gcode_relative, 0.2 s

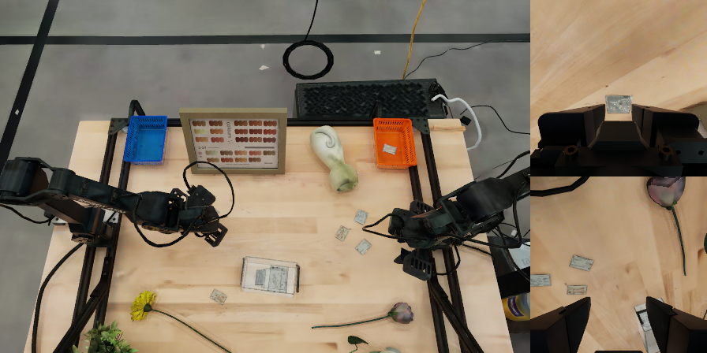R -71 -308 165, -15 31 -94, -92 30 24, 49. L 45 157 68, 38 -34 -86, 64 77 -3, 27. Camera -275 -10 1047, 40 2 -91, 1 -100 -1

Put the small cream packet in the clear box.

T1 G91 G1 X0.0 Y0.0 Z0.0 A0.0 B0.0 C0.0 S48.4
T2 G91 G1 X-18.1 Y-17.3 Z20.7 A2.3 B3.9 C4.5 S0.4
